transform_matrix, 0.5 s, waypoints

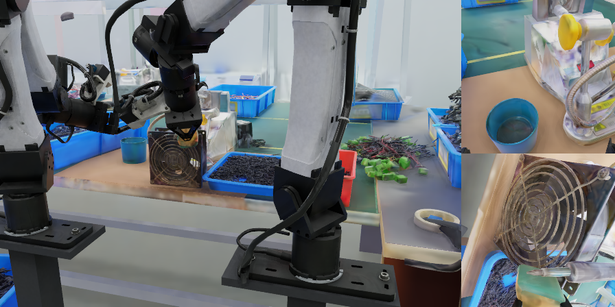R 245 50 126, 60 18 -78, 69 38 61, 22. L 347 263 114, 89 -33 -32, -34 -94 1, 92. Camera -499 -256 313, 92 26 -28, 27 -96 0
right matrix: -0.407 0.692 0.596 0.245 0.908 0.380 0.178 0.050 -0.103 0.614 -0.783 0.126; gripper: 0.022
left matrix: 0.304 -0.345 0.888 0.347 -0.100 -0.939 -0.330 0.263 0.947 0.012 -0.320 0.114; gripper: 0.092

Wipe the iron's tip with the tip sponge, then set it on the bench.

right matrix: -0.413 0.685 0.600 0.241 0.906 0.375 0.194 0.056 -0.092 0.624 -0.776 0.130; gripper: 0.000
left matrix: 0.304 -0.344 0.888 0.347 -0.099 -0.939 -0.330 0.263 0.947 0.012 -0.320 0.114
